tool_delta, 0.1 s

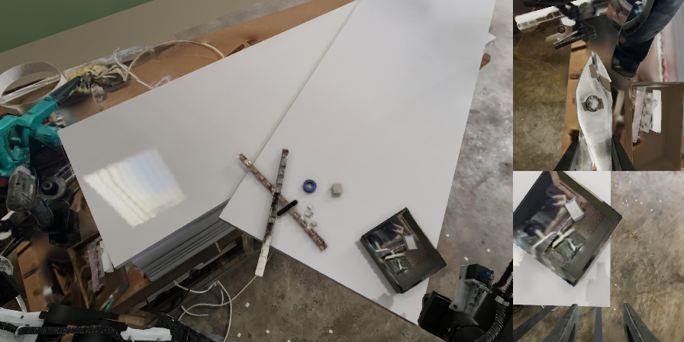R 370 644 59, 24 85 47, 88 1 -47, 42. L -619 756 119, -32 81 49, 81 -3 59, 26. Camera 970, 0 86 50, 100 0 0

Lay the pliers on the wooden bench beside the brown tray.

R500500500500500500501 L523493534501510503474
